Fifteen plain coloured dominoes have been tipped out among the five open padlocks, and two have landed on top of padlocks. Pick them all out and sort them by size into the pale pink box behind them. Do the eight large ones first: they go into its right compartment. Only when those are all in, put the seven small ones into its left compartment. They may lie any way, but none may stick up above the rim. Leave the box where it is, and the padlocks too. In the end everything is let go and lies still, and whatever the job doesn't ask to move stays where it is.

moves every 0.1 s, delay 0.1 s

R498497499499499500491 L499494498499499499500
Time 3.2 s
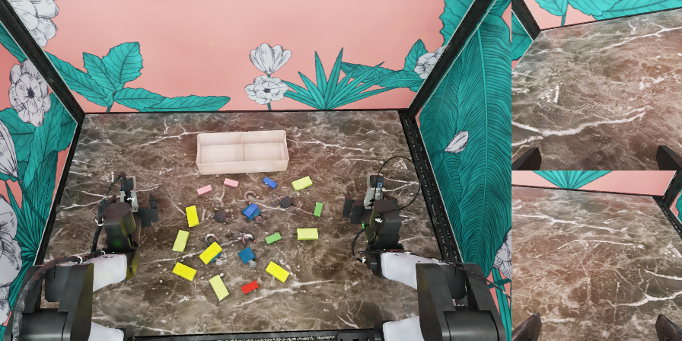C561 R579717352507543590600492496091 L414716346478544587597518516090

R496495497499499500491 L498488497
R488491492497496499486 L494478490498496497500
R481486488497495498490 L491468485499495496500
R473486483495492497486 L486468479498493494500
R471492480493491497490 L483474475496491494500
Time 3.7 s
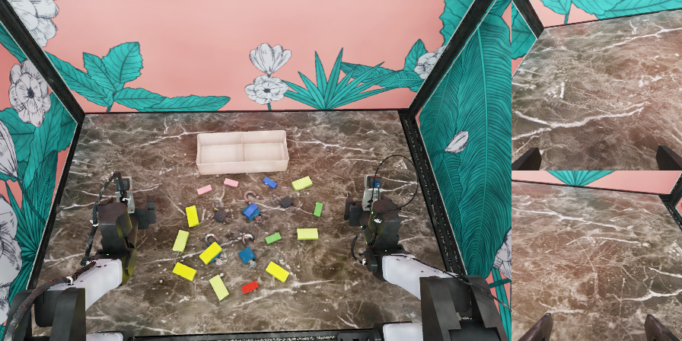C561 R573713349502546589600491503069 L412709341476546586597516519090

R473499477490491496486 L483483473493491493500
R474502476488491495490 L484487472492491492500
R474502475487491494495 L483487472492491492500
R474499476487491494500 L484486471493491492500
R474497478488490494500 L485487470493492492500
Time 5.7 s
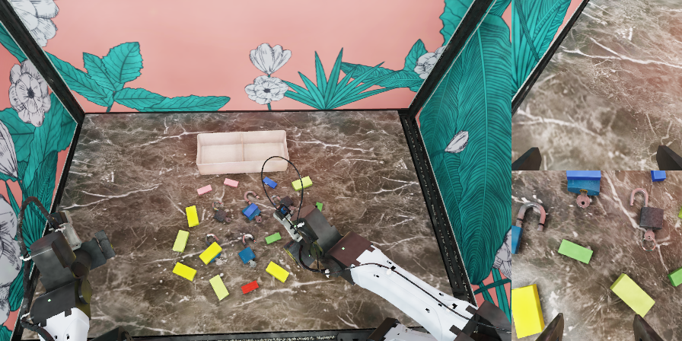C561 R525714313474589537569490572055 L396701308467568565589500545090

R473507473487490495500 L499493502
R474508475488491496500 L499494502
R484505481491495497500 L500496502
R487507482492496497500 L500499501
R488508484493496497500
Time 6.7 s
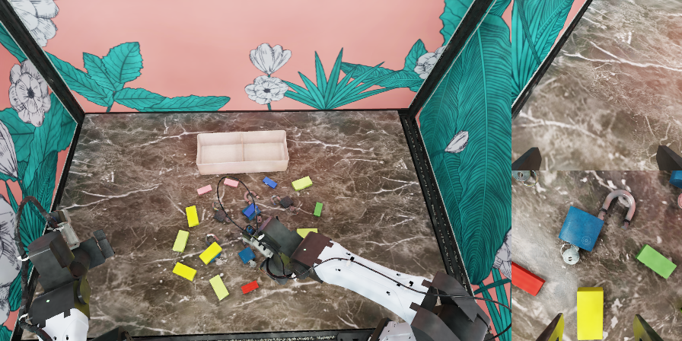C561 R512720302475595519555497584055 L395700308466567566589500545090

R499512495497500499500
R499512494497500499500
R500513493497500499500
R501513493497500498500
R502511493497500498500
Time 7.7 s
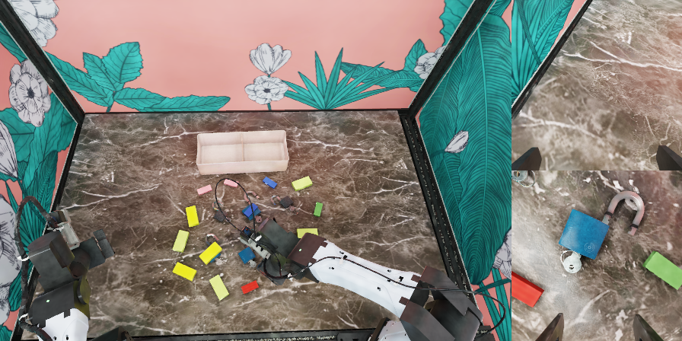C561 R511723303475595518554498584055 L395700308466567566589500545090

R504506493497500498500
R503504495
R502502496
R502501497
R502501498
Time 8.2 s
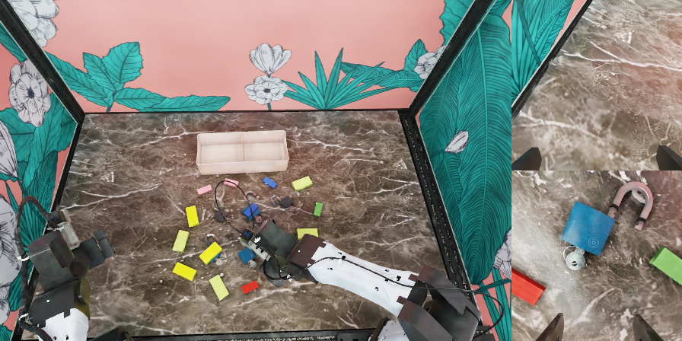C561 R511725301476596516554499584055 L395700308466567566589500545090

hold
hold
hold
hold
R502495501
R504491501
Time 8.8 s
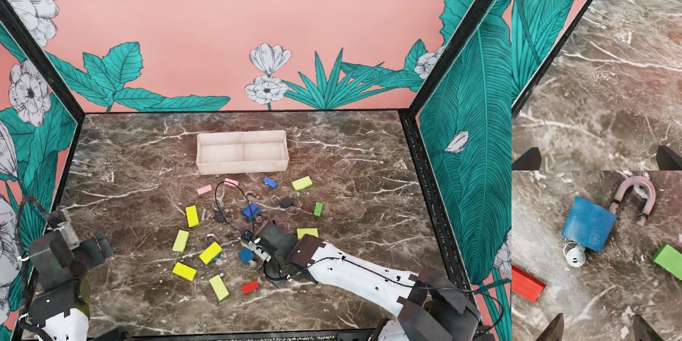C561 R512725301477596516554499584055 L395700308466567566589500545090

R512485501
R519479502502499501500
R526476503503497503500
R533479503502496502500
R537487500501495501500
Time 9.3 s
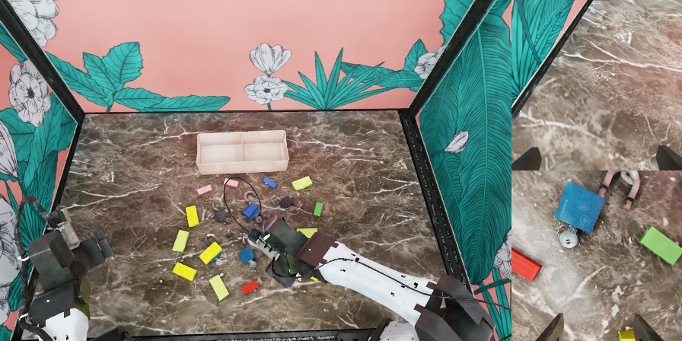C561 R519720301476596516555500584055 L395700308466567566589500545090

R536492499501495500500
R525495497501495500500
R520498498501495500500
R517500500501495501500
R518502500501495501500
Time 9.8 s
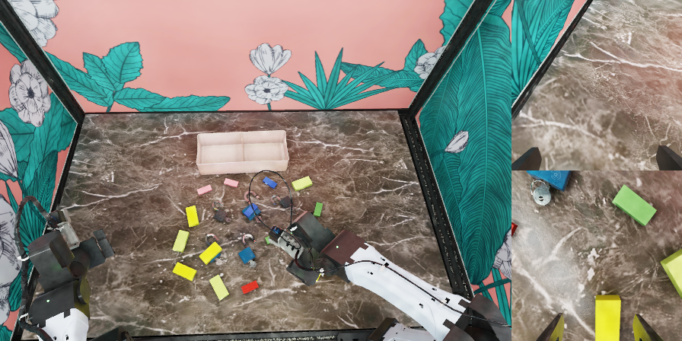C561 R530720301477596514553500585055 L395700308466567566589500545090

R513499501502496501500
R506501501502496502500
R502503501502497502500
R501505502502498502500
R499504504503498502500
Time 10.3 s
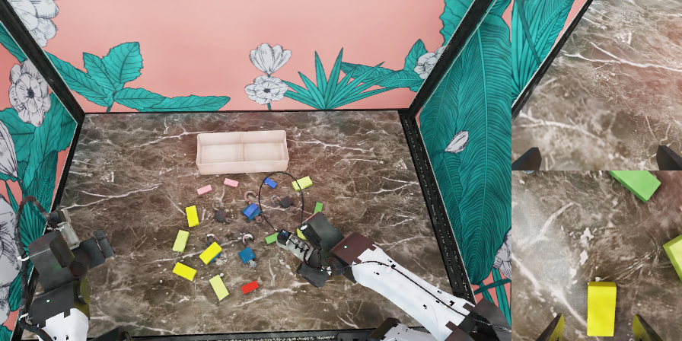C561 R535723300478597512551501586055 L395700308466567566589500545090

R498504506504498503500
R498505507504499503500
R498504507503499502500
R497501507503499502500
R497499507503499502500
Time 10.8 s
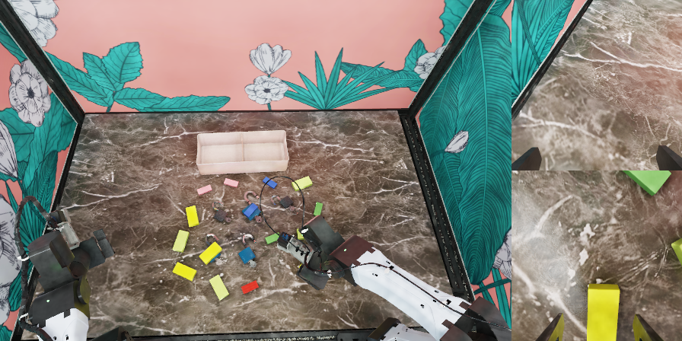C561 R535725300477597513551501586055 L395700308466567566589500545090

R498498506503499502500
R499498505502499502500
R499498505
R499498504
R499498502
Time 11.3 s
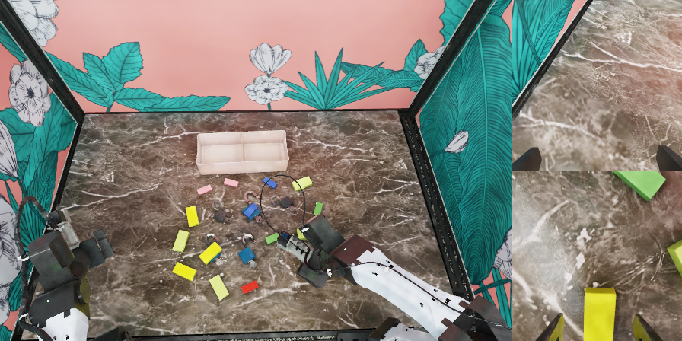C561 R535725301476596514550500586055 L395700308466567566589500545090

R499499501
hold
hold
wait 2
R500504500501501500500
R499508501501502500500
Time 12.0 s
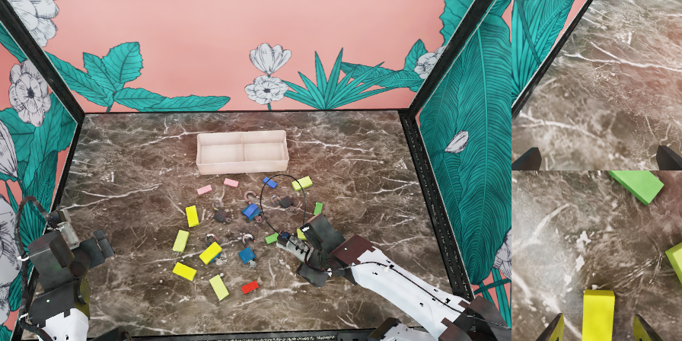C561 R534725301475596514550500587055 L395700308466567566589500545090

R499510501501503500500
R499507503501503500500
R499507503500503499500
R500509503
R500511502
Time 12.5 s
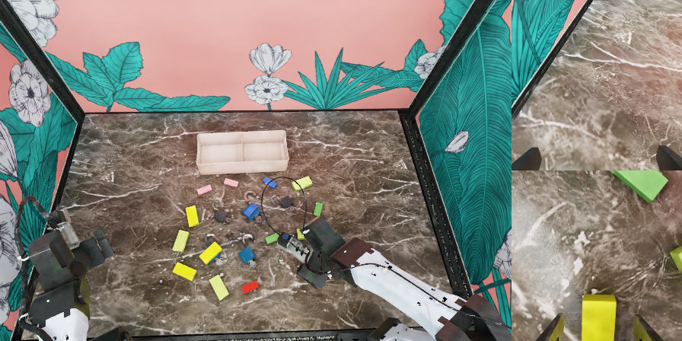C561 R534728301475596515551500586055 L395700308466567566589500545090

R501512501
R501508501
R501505502
R500503502
R501503502
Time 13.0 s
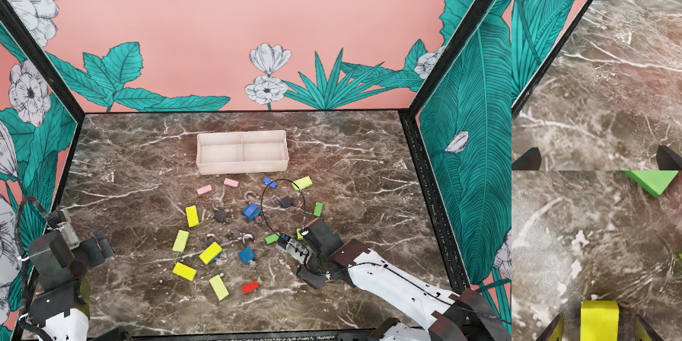C561 R534730301475596515551500586055 L395700308466567566589500545090

R501503501
R501503501
R502503501
hold
hold
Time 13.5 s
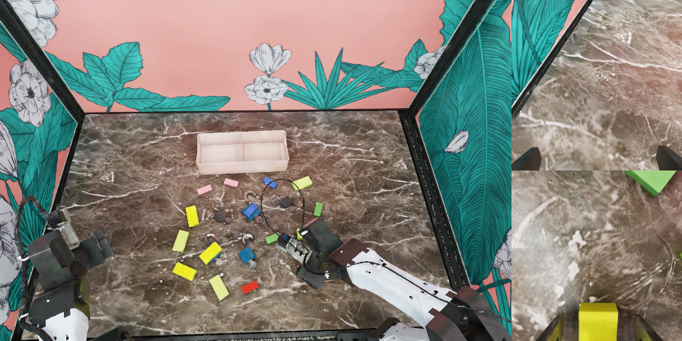C561 R534731301476596515552500585055 L395700308466567566589500545090

hold
R500500500500500500461
R499500500500500500461
R499500499500500500480
R499500500500500500489
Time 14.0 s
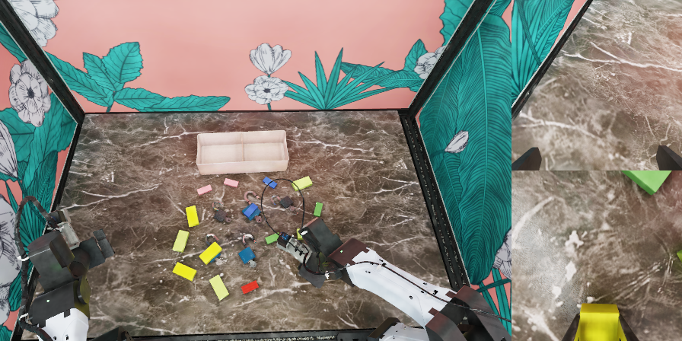C561 R535731302476596515553500585028 L395700308466567566589500545090

R499500500500500500489
R499500499500500501489
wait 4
R496488504503499502490
R492476510505499504490
R492461511506499505490
R492448511507500505490
R496442514504500503490
R501445514499501500490
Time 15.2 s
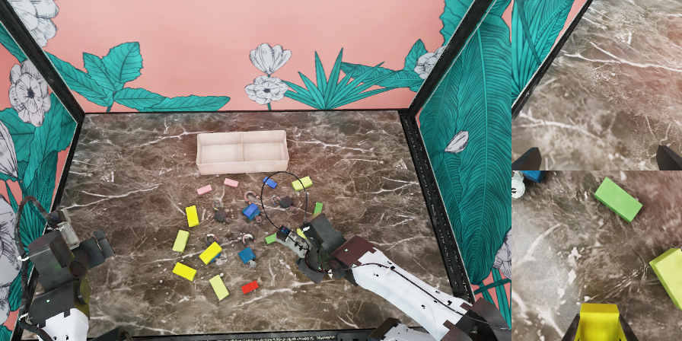C561 R532721305472594521553497585028 L395700308466567566589500545090

R502454519496500497490
R503464522494500496490
R502474523494499496490
R502477524495498497490
R500478525497497498490
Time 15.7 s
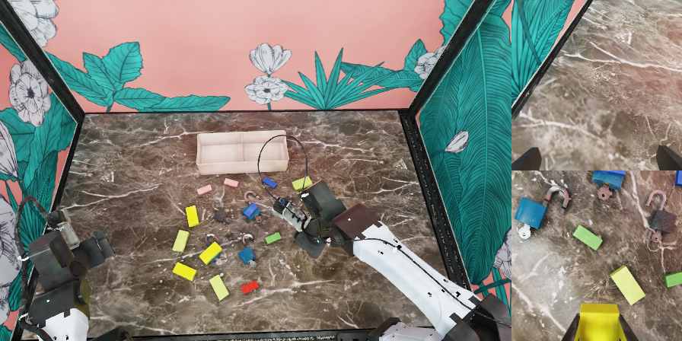C561 R529704317474594521555497583028 L395700308466567566589500545090

R499479527498497499490
R498481528498498499490
R498483529
R498484530
R498486531
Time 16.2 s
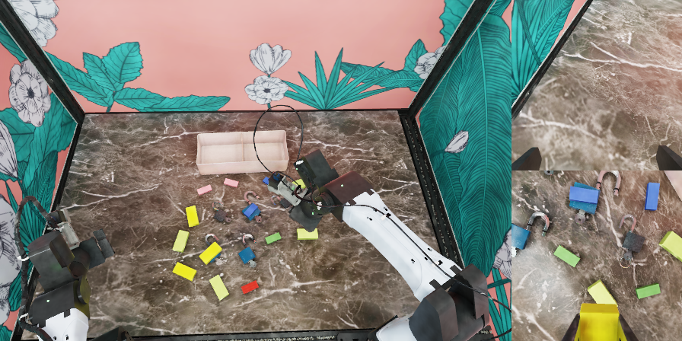C561 R527698330475595520555497584028 L395700308466567566589500545090

R498487531
R497488531
R498490531500499501490
R498491531500501501490
R498492532501506501490
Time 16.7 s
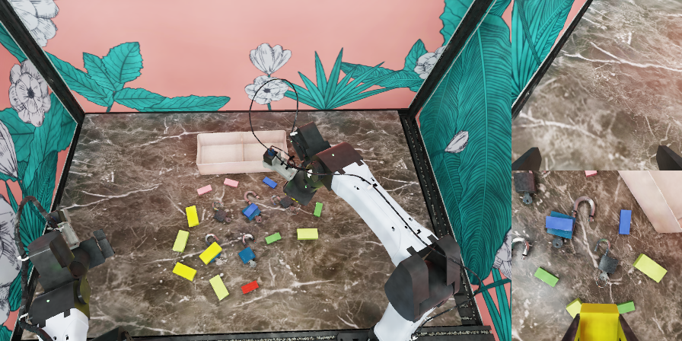C561 R524696343475595521555497583028 L395700308466567566589500545090

R497492533503510501490
R497493534504514501490
R499493536505517501490
R496494539507519502490
R495494540509520502490
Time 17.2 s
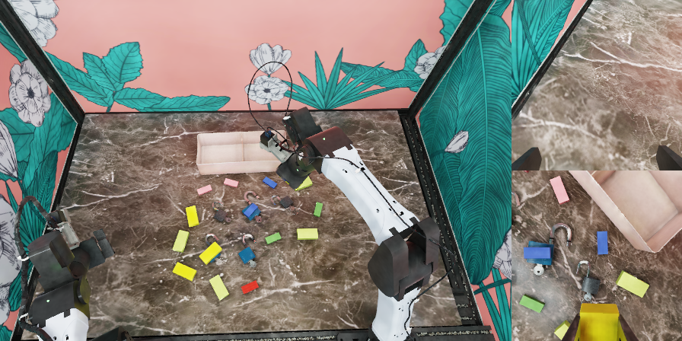C561 R520696356476593527567495574028 L395700308466567566589500545090

R495495541510522502490
R493495543511523502490
R493495544512524503490
R494496545512525503490
R496497546512526503490
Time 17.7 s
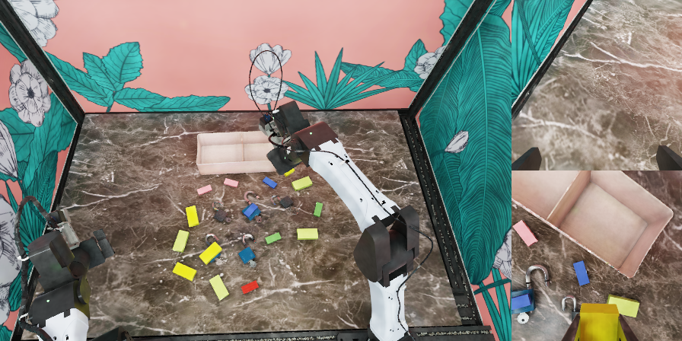C561 R516699369483590540583492555028 L395700308466567566589500545090

R497497547513526503490
R497499545513526502490
R498501544513526502490
R499503542513525502490
R501505541513525502490
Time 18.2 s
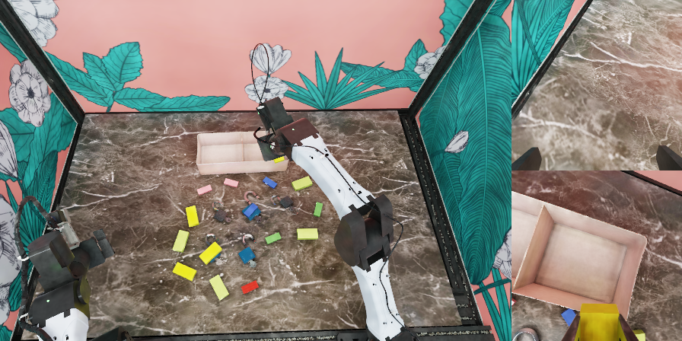C561 R513704382493586551595490531028 L395700308466567566589500545090

R502507538512524502490
R502509537512523502490
R504514531511521501490
R506517524509519500490
R508511516507515499490
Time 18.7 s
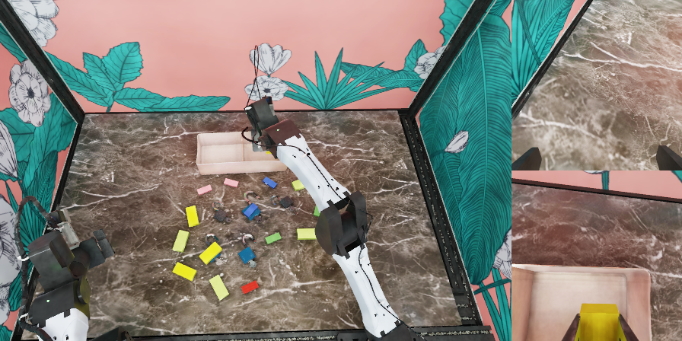C561 R511714395505580559600491503028 L395700308466567566589500545090

R508506512506511499490
R510502509505508499490
R509501508505506499490
R509505508504505498490
R510503508504504498490
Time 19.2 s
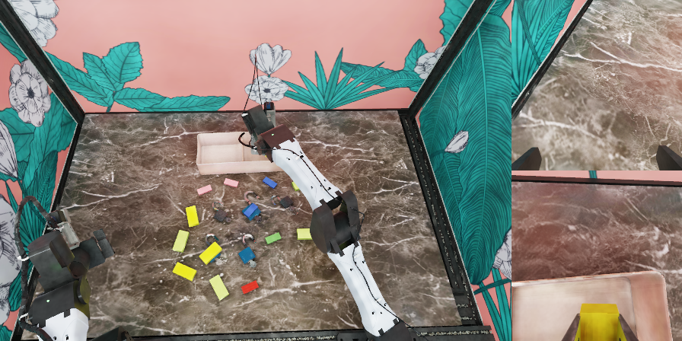C561 R512721396510581558599490496028 L395700308466567566589500545090

R509498510505504499490
R510500509504504498490
R510499509504504498490
R510500509504504498490
R510501508504504498490
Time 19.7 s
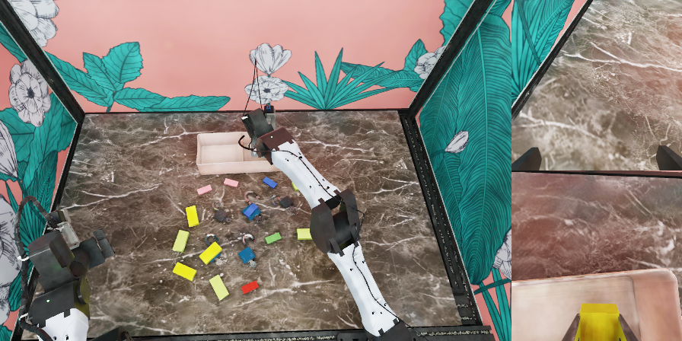C561 R512723396510580559599490496028 L395700308466567566589500545090

R511501507503504498490
R510499507503504498490
R509494508504504498490
R509494508504503498490
R509494508504503498490
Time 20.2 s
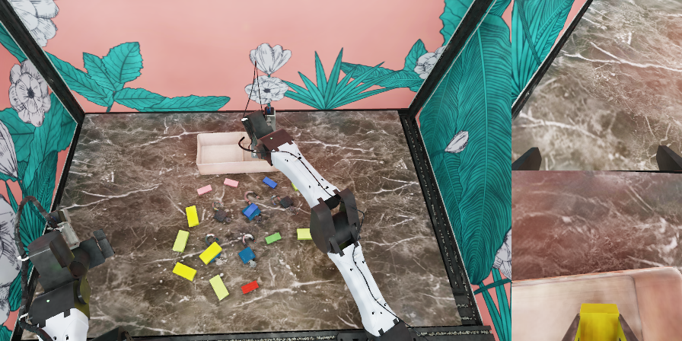C561 R512725396512580559599490495028 L395700308466567566589500545090

R507495507503503499490
R505496505502502499490
R504497504
R503497502
R501498501
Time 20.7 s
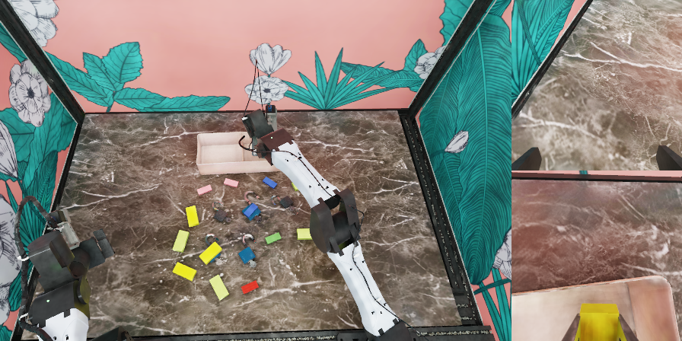C561 R514723398514578561599489492028 L395700308466567566589500545090

hold
R500501498
R501503497
R500503497
R500503498
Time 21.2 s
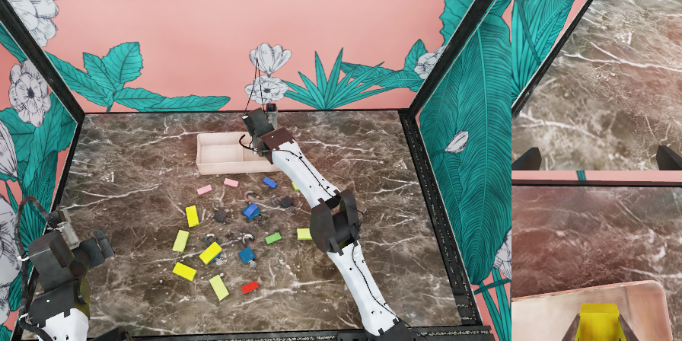C561 R514723398514578561599489492028 L395700308466567566589500545090

R500502498
R500502499
R500502499
R500502499
R500502499
R500502499
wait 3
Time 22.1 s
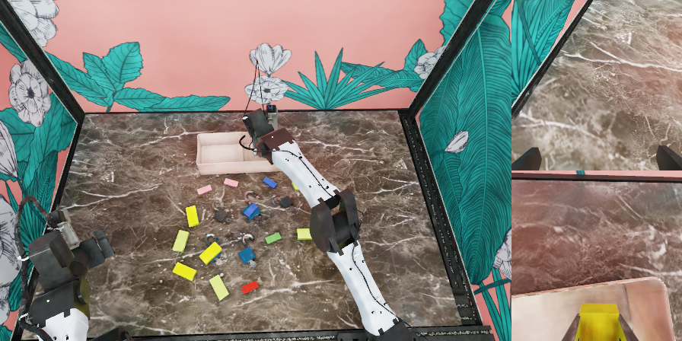C561 R514724398514578560599488492028 L395700308466567566589500545090

R499498500
R499498500
R499497501
R498495502
R498495502
R498495502502499501514
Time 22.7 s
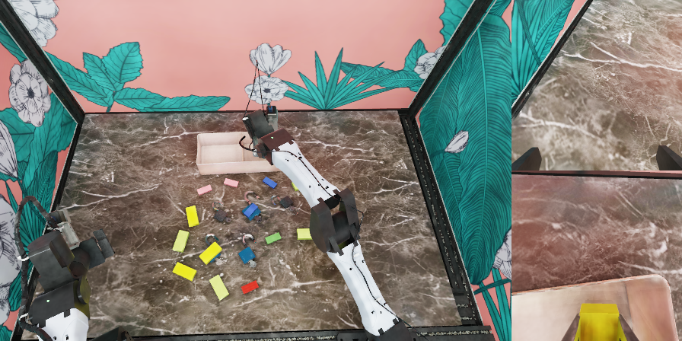C561 R514724397515579560599488492028 L395700308466567566589500545090

R498495502502500501512
R498495501501500501508
R499493501
R499494501
R499495501
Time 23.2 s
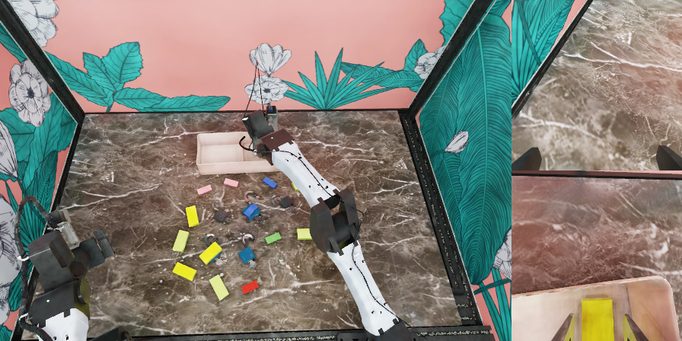C561 R514724398514578560599488492039 L395700308466567566589500545090

R496483498502499501500
R494472496504499502500
R494463488503499502500
R494453482504499502500
R494450473503501502500
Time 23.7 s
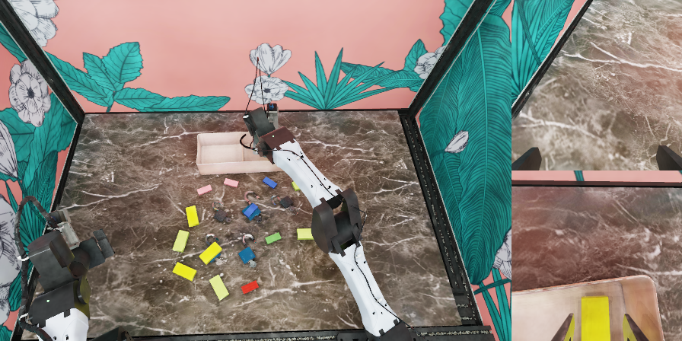C561 R514717397513577562599490492039 L395700308466567566589500545090

R496454466501503502500
R504465464500511502500
R514477465498517502500
R522487468497523502500
R527492469496526503500
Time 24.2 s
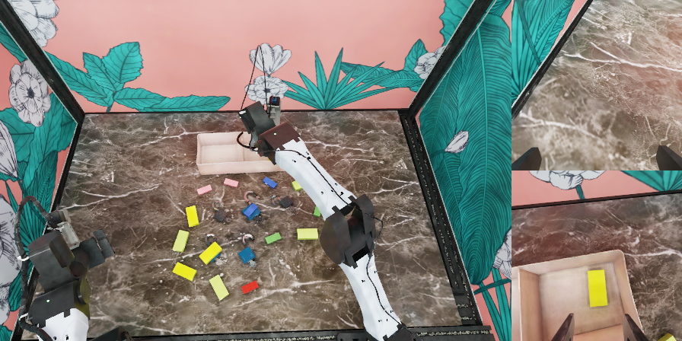C561 R513702387513577563599497484039 L395700308466567566589500545090

R530492472497528503500
R530488475499528504500
R532488479500528504500
R535492481499529504500
R535501480498529503508
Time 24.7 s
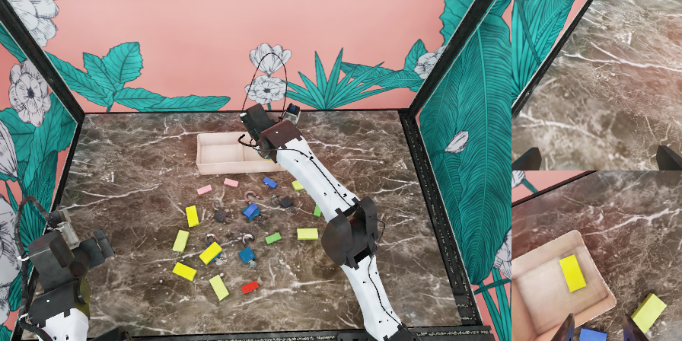C561 R521701379526581552588503452039 L395700308466567566589500545090

R535508480496529502508
R535522478494529500509
R533529477492528499505
R532540475490528498507
R531548475488526497500
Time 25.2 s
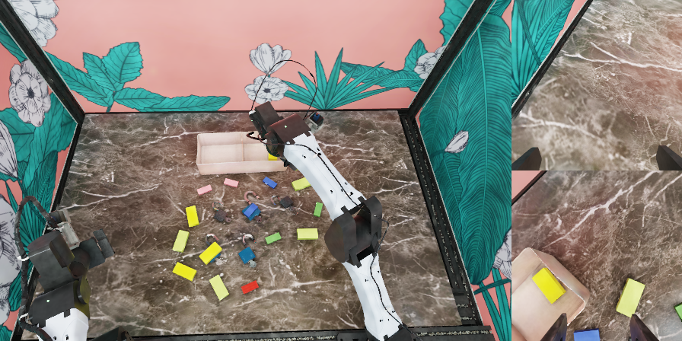C561 R531702374535585540566509425052 L395700308466567566589500545090

R525546477488520496500
R521546479489518497500
R516543481490516498500
R514541483491515499500
R511539485491511498500
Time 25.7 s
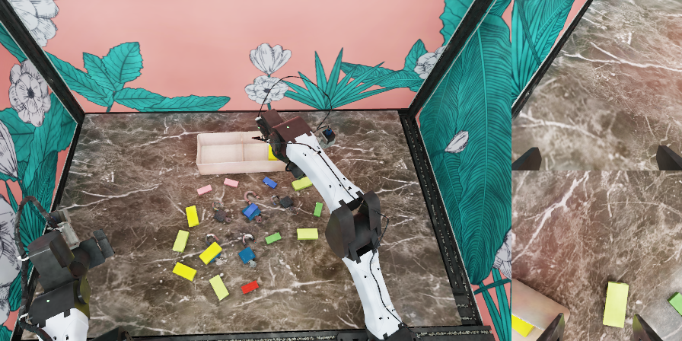C561 R537712371540587529547507412054 L395700308466567566589500545090

R508537485491508497500
R505534487491505497500
R505532488492503496500
R505531488492502496500
R505530487492502496500
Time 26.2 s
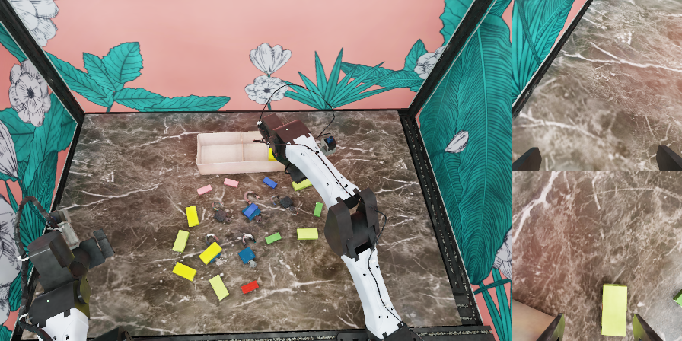C561 R538717371541588525541507409054 L395700308466567566589500545090

R505529488492502496500
R505527488492501496500
R506525488491500496500
R506524487491500496500
R506522488491500496500
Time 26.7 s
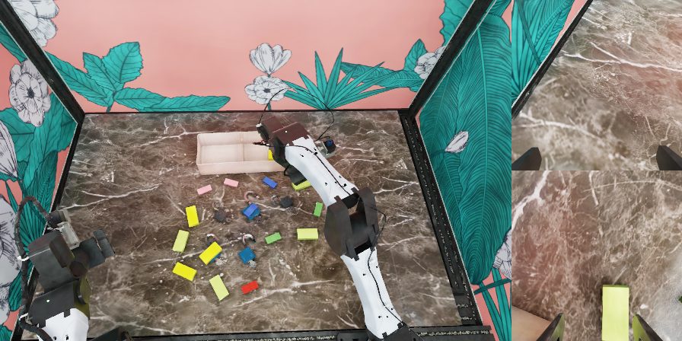C561 R538720371541588524539507408054 L395700308466567566589500545090

R506522487491500495500
R507522487491500495500
R506519488492500495500
R506511490494500497500
R504502494497500498500
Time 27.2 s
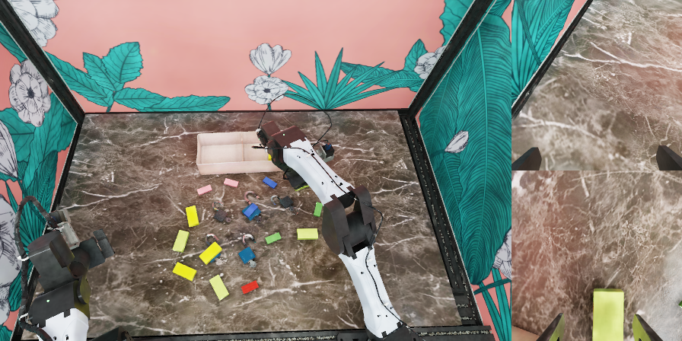C561 R539726368544588519539500408054 L395700308466567566589500545090

R502498497
R500497499
R500497500
R500497502
R500497502
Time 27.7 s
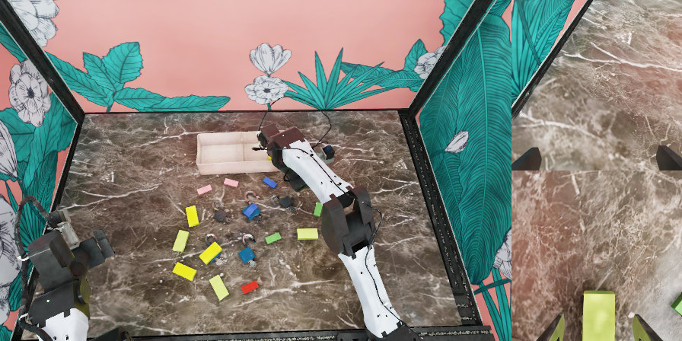C561 R539726367545588517539498408055 L395700308466567566589500545090

R500497502
R500497502
R500497502
R500497502
R499497502
R499497502
R500497502
R500498502
hold
R500498501
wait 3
R501503499
R501506499
R502509498
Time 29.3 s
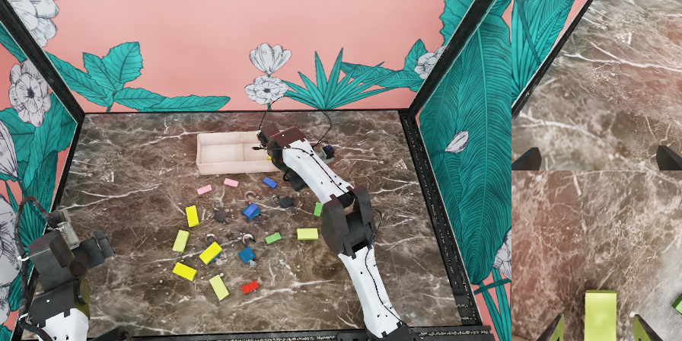C561 R539726367545588517539498408055 L395700308466567566589500545090

R502507499
R501506500
R500505501
R500506501
R501505500
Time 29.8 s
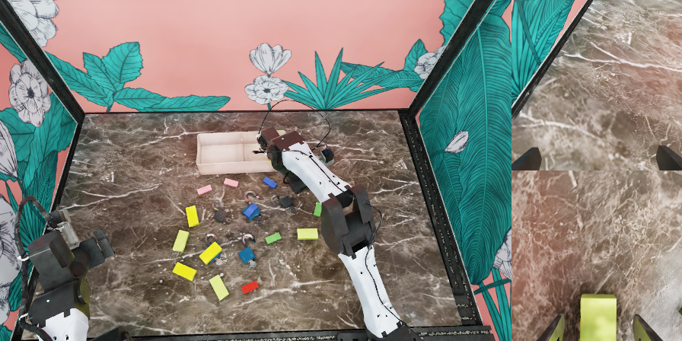C561 R540730367545588517539497408055 L395700308466567566589500545090

R501503501
hold
hold
hold
hold
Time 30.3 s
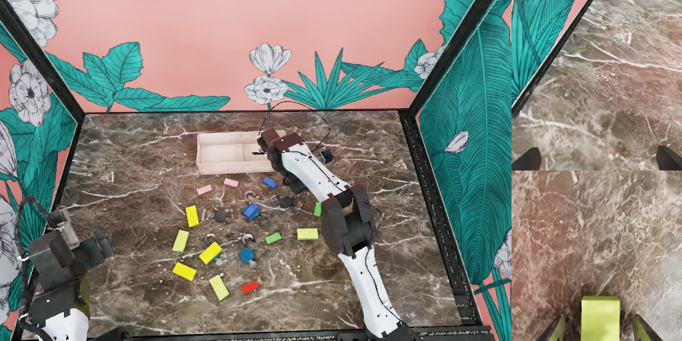C561 R540731367545588517539498408055 L395700308466567566589500545090

R500498499501500500461
R500496500501500500461
R500497500501500500480
R500497500501500500489
R500497500500500500489
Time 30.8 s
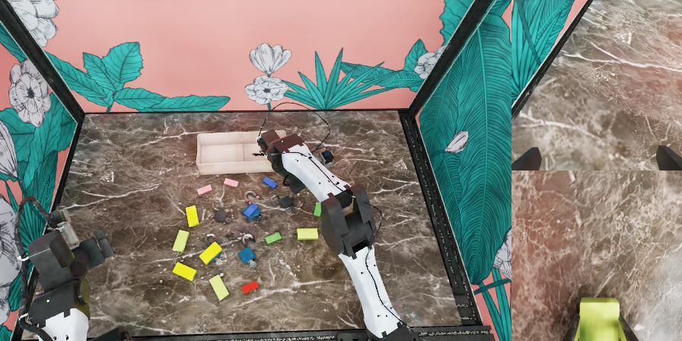C561 R540731367545588517539498408028 L395700308466567566589500545090

R500497501500500500489
R500498501
R500498501
R500498501
hold
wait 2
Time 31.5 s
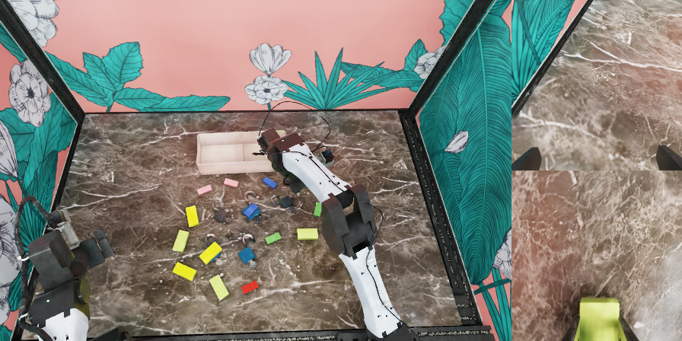C561 R540730367544588518539499408028 L395700308466567566589500545090

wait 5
R500502500
hold
hold
R500502499
R500502499
R500502499
R500502499
R500502499
R500502499
R500502499
R500502500
R501502500
R501502500
hold
R498490504502500501490
R496478508505500502490
R496463506505498503490
R499454502505497503490
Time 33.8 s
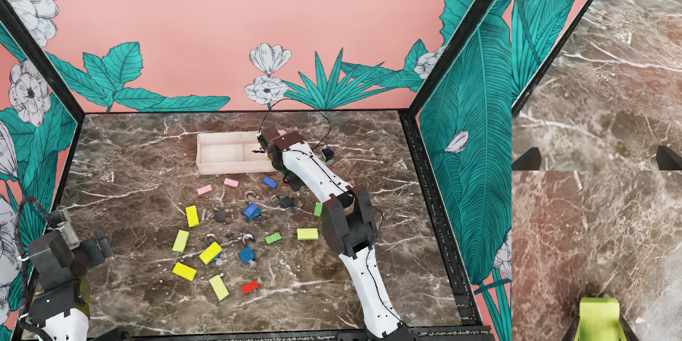C561 R539727369543588520539502408028 L395700308466567566589500545090

R495446500505490503490
R489436503507483505490
R480434512510479507490
R474439518511476508490
R467454522510475509490
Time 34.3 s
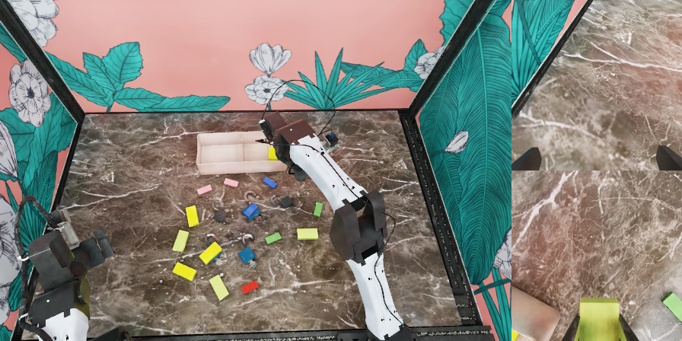C561 R538711370538588530551507414028 L395700308466567566589500545090

R462464523509474509490
R460470523509473510490
R458471525510472511490
R457475527510471512490
R456476529511471512490
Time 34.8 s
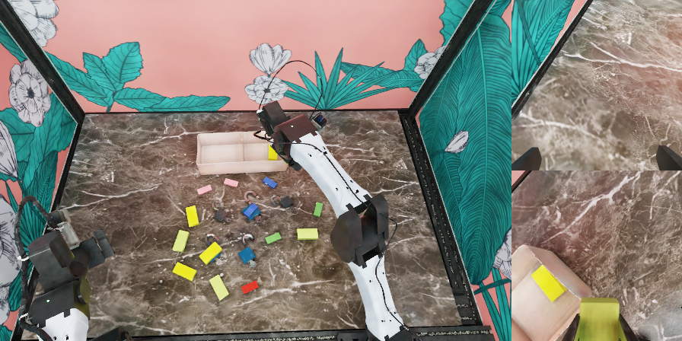C561 R529704376524588542573513432028 L395700308466567566589500545090

R457483531511471512490
R457490534510471512490
R458496535510471512490
R459502536509471512490
R459507536509472512490
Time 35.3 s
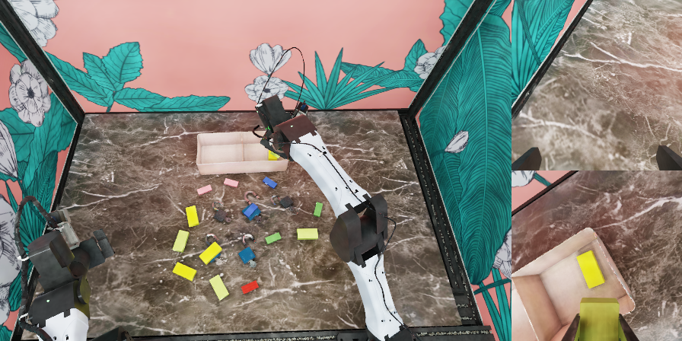C561 R516704384500586551590522462028 L395700308466567566589500545090

R459506536510473512490
R458505534511473512490
R456503533512474513490
R460508530511476512490
R466511526510479511490
